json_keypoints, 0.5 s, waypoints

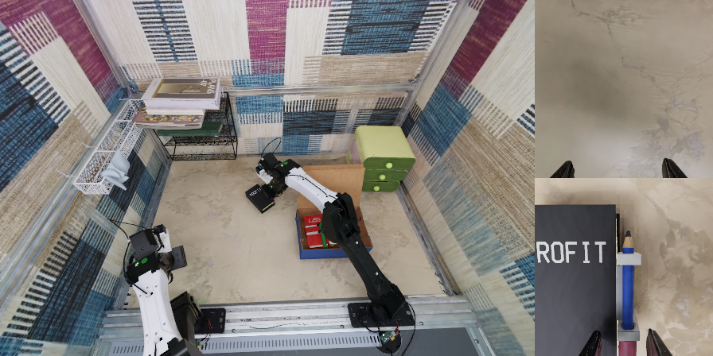R 470 32 56, 27 19 -94, 60 -80 1, 35. L 178 384 102, 43 11 -90, 29 -96 2, 61. Camera -109 46 883, 63 0 -78, -3 -100 -3
{"right": {"points": [437.7, 9.2, 169.0, 453.5, 54.2, 55.5, 486.6, 10.4, 56.0]}, "left": {"points": [126.9, 370.5, 209.2, 190.1, 345.1, 102.5, 166.8, 422.5, 100.9]}}

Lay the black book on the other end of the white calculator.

{"right": {"points": [441.7, 9.7, 165.6, 458.1, 55.7, 52.7, 490.9, 12.7, 52.9]}, "left": {"points": [125.2, 371.2, 211.1, 189.6, 349.4, 104.3, 165.8, 426.0, 104.5]}}
